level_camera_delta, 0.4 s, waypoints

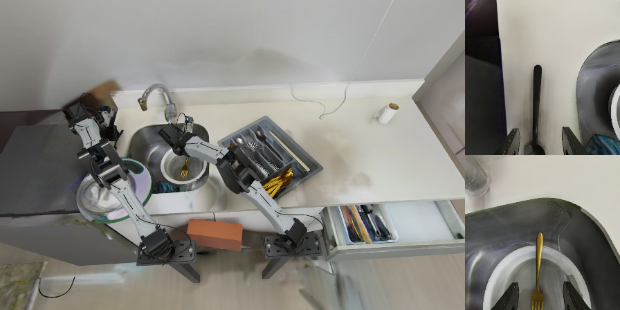R -205 892 666, 0 68 73, 98 14 -13, 42. L -543 868 677, 4 85 52, 100 -2 -4, 40. Camera 1122, 0 84 55, 100 0 0

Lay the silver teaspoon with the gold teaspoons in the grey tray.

R479534510505503501499 L495495503503502501499
